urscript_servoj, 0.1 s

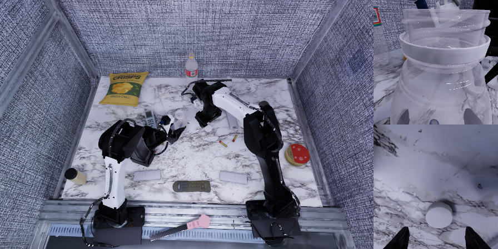R joints 29 130 109 -65 -1 -6, 399 -82 59, 6 4 -100, 58 -82 0, 59. L joints -23 130 38 87 31 3, 390 50 63, 59 -80 -8, -81 -59 0, 53. Camera -100 20 882, 51 0 -86, -5 -100 -3
servoj([0.5033, 2.2607, 1.8961, -1.1339, -0.0193, -0.1109]) # right
rq_move(92) # right
servoj([-0.3934, 2.2637, 0.6635, 1.5135, 0.5441, 0.0593]) # left
rq_move(109) # left

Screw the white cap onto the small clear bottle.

servoj([0.4990, 2.2992, 1.8717, -1.1443, -0.0118, -0.1002]) # right
rq_move(90) # right
rq_move(136) # left
